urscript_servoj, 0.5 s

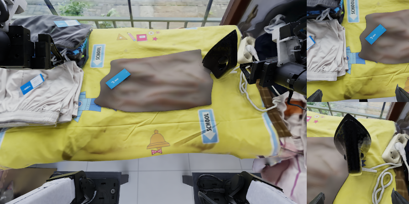R joints -23 71 50 -20 -28 -23, 355 -294 187, 79 18 -58, 22 -97 0, 82. L joints 12 78 98 -85 7 11, 275 268 300, 44 -3 -90, -1 -100 3, 92. Camera 56 14 562, 41 1 -91, 1 -100 -1
servoj([-0.4062, 1.2474, 0.8688, -0.3526, -0.4948, -0.3989]) # right
rq_move(26) # right
servoj([0.2111, 1.3638, 1.7133, -1.4845, 0.1285, 0.1927]) # left
rq_move(0) # left

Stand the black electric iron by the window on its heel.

servoj([-0.4302, 1.3093, 0.7741, -0.1682, -0.6375, -0.4428]) # right
rq_move(29) # right
